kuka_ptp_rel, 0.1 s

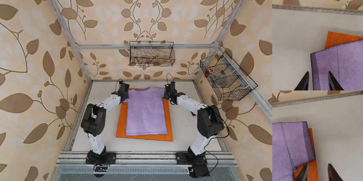R joints 19 104 72 -19 24 23, 461 -219 134, 67 -18 -72, -23 -97 4, 31. L joints -21 106 74 -19 -23 -21, 470 193 134, 68 14 -71, 16 -99 -4, 32. Camera -124 60 913, 63 1 -78, 1 -100 -1

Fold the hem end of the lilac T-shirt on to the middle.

R: PTP_REL {A1 -0.37, A2 0.56, A3 0.48, A4 0.42, A5 -0.84, A6 -1.15}
R: GRIP(32.2)
L: PTP_REL {A1 -0.08, A2 -0.02, A3 0.05, A4 -0.71, A5 -0.26, A6 -0.61}
L: GRIP(31.7)
